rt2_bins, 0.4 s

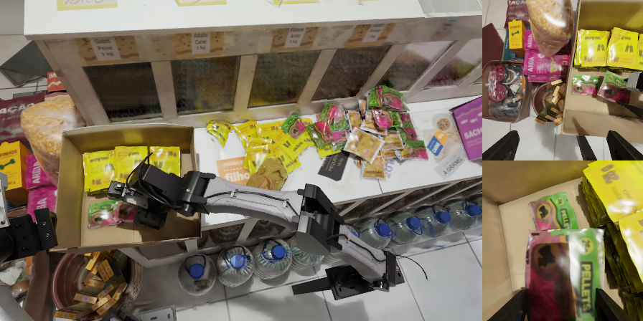R 282 258 65, 19 57 -80, 95 -32 0, 66. L 221 430 257, 56 2 -83, 5 -100 1, 90. Camera 19 134 815, 42 -19 -89, -21 -97 11

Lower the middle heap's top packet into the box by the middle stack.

0 128 128 128 128 128 128 84 128 128 128 128 128 128 4
